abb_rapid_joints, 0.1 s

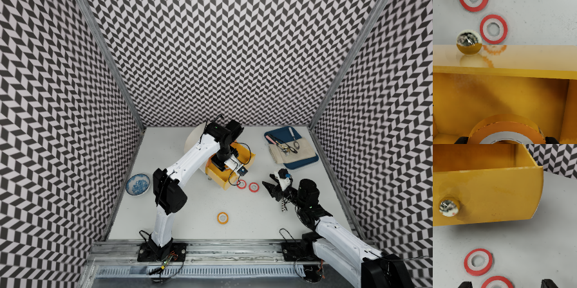R joints 12 50 11 21 -28 -8, 269 -167 136, 72 63 -29, 65 -76 -1, 51. L joints -41 117 124 -86 3 96, 313 25 201, 10 -16 -98, -67 72 -19, 52. Camera -115 65 882, 63 1 -78, 0 -100 -1
T_ROB_R: MoveAbsJ [12.3,50.1,10.7,21.2,-27.8,-7.9], vmax, fine, tool0;
T_ROB_R: g_MoveTo 51.1;
T_ROB_L: MoveAbsJ [-41.0,116.6,123.9,-86.2,3.0,95.9], vmax, fine, tool0;
T_ROB_L: g_MoveTo 51.6;

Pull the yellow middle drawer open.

T_ROB_R: MoveAbsJ [12.6,49.6,9.2,20.5,-27.6,-7.5], vmax, fine, tool0;
T_ROB_R: g_MoveTo 51.5;
T_ROB_L: MoveAbsJ [-41.0,117.9,123.6,-86.0,2.2,96.0], vmax, fine, tool0;
T_ROB_L: g_MoveTo 44.5;
